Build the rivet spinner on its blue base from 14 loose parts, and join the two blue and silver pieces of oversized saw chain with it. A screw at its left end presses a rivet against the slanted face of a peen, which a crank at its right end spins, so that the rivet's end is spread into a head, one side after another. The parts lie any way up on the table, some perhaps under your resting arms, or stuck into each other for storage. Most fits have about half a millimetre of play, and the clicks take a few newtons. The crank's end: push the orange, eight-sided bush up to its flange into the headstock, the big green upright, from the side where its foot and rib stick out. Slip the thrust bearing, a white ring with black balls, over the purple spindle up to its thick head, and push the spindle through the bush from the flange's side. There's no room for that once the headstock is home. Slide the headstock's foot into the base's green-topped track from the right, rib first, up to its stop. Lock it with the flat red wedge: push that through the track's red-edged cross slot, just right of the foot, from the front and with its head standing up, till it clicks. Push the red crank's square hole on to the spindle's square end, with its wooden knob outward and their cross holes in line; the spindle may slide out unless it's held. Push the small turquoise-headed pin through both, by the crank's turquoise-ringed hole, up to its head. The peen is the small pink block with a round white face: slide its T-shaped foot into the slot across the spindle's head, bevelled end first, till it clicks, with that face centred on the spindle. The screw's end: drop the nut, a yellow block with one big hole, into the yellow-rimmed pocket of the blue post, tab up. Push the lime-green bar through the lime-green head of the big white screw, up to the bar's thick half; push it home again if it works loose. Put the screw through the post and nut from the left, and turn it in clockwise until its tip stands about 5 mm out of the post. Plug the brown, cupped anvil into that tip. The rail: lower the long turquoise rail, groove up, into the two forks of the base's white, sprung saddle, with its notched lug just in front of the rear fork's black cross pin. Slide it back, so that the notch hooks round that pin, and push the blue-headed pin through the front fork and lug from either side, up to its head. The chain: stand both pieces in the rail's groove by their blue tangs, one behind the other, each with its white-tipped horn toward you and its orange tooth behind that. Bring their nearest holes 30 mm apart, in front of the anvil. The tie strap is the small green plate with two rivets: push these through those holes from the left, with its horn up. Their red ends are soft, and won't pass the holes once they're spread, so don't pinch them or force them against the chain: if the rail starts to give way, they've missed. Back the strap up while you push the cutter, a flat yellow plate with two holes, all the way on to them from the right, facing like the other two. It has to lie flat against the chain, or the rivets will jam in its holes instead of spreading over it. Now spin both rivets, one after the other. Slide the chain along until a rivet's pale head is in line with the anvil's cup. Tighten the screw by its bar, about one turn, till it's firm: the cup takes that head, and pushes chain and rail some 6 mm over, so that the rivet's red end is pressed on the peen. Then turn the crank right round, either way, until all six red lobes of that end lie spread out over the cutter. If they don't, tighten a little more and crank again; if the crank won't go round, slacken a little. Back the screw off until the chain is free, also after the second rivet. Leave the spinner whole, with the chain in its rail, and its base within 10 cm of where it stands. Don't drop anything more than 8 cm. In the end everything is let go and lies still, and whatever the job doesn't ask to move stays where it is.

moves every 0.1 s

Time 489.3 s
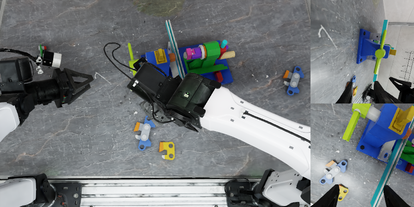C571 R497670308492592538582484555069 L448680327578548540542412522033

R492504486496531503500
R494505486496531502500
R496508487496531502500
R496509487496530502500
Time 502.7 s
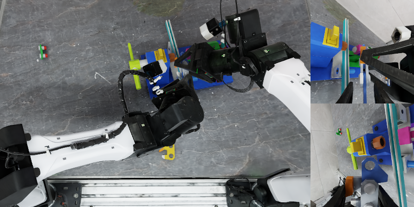C571 R510663330426565520565576496048 L513665323531543585575434506033

L503501508500501500492
L502501507500501501492
L502500506
L502500505
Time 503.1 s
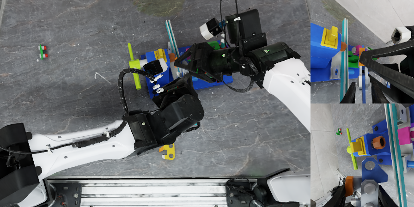C571 R510663330426565520565576496048 L513665324532543584575434506026

L502501505
L501502505
L501501504500500501490
L501500502500500500490
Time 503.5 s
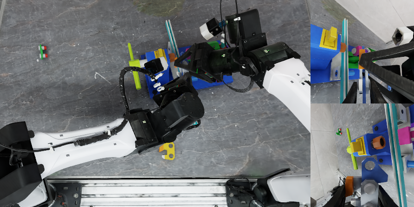C571 R510663330426565520565576496048 L513665325532543584575434506020

L501499501500500500495
hold
hold
hold
L500499500500500500482
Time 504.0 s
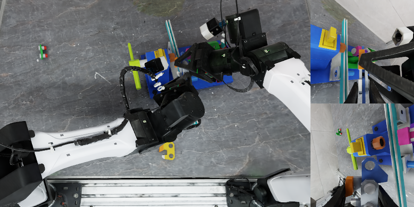C571 R510663330427565520565576496048 L513665325532543584575434506018

L500499500500500500482
L500499500500500500483
hold
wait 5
R500500499500500500514
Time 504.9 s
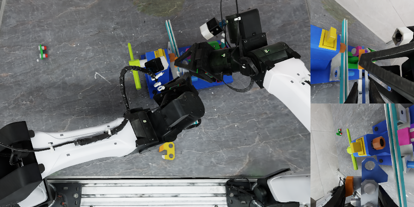C571 R510663330426565521565576496048 L513665325531544584575435506018

R500501499500500500514
R500501499500500500513
hold
R499497501
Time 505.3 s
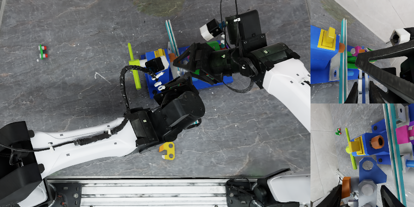C571 R510664329427565520565575495060 L514665325532543584575434505018

R500497501
R500497501
R499498501
R510488497
R522479494
R534473491501500497500
R542467491504500494500
R535474490503499494500 L498501500
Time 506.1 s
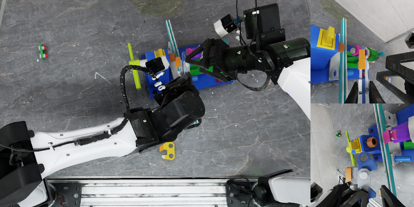C571 R519657329429566523567574495060 L514665325532544584575434505018

R535482486503498490500 L498501502501498505490
R539488485502499487500 L499501504500497510490
R544488487503500484500 L500502505500496514490
R549485488504500483500 L500501506500496516490
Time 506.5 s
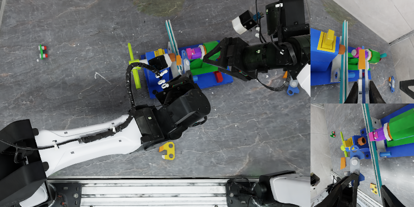C571 R530654327436573525574567496060 L514665326527546585579439507018

R549485487504499482500 L497502506500496519490
R548487485503499482500 L496504505500496520490
R548488484503499482500 L496505505499496520490
R549488483503499481500 L495505504499495521490
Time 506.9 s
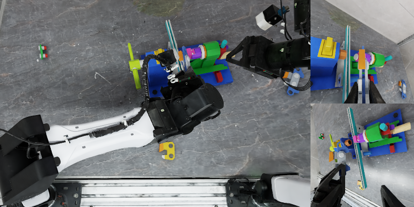C571 R544650326449581529584554498060 L515665329517549586587452511018

R548487484503499482500 L495505503499496521490
R533490486502498486500 L494504500500497516490
R518494487500498491500 L493505500500496519490
R508497489499498495500 L494505501500495523490
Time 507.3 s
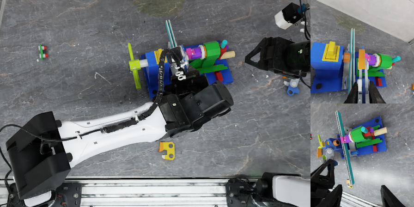C571 R553648324458585531590544498060 L515665331506551586593465514018

R505496491499499497500 L496504504500494526490
R504495493 L493506503499494528490
R504494494 L489509501499494528490
R503495495 L487511501499494526490
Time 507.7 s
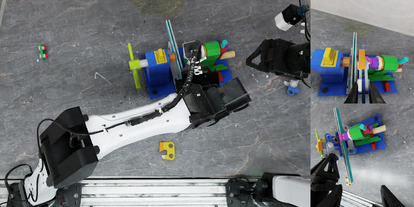C571 R554647323459586530590543499060 L518667333492552585597485518018

R501496496 L487515499500496520490
R501498498 L487517498500497514490
L489515498501498509490
L492511498501498506490
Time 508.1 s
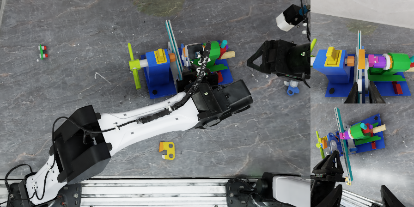C571 R554646322460586530591542500060 L516670333485551584598496520018

L493513498501498506490
L494513499501498505490
L494515499501499505490
L494515499502499504490
